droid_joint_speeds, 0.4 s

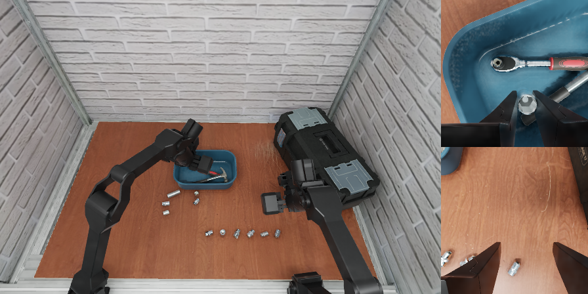R joints 7 62 55 -57 0 0, 251 -274 154, 43 5 -90, 12 -99 0, 47. L joints -31 126 110 -55 -4 -11, 436 50 87, 32 -11 -94, -34 -94 0, 11. Camera -115 -58 883, 63 -1 -78, 0 -100 1

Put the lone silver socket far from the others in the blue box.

[0.00, 0.00, 0.00, 0.00, 0.00, 0.00, 0.42, 0.00, 0.06, -0.31, 0.36, 0.00, -0.01, 1.00]
